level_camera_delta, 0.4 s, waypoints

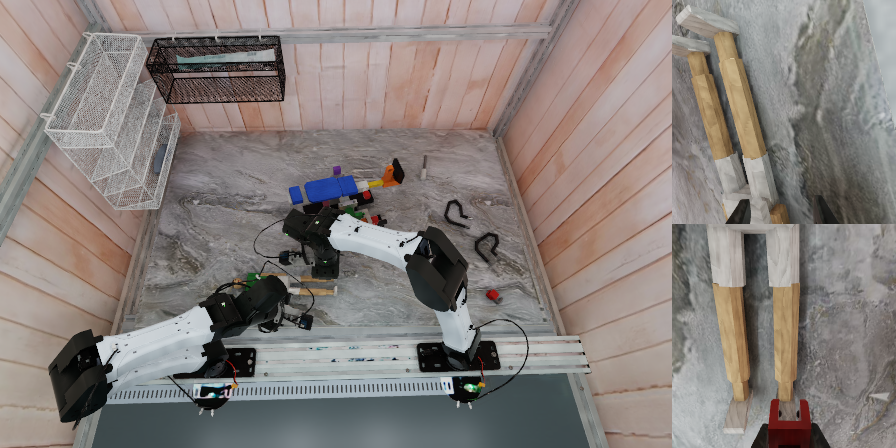R -36 895 362, -3 100 1, 2 -1 100, 22. L -135 921 283, 39 83 40, -26 52 -82, 34. Camera 966, -1 87 49, 100 1 0

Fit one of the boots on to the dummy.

R511520501499495495478 L500500500500500500501
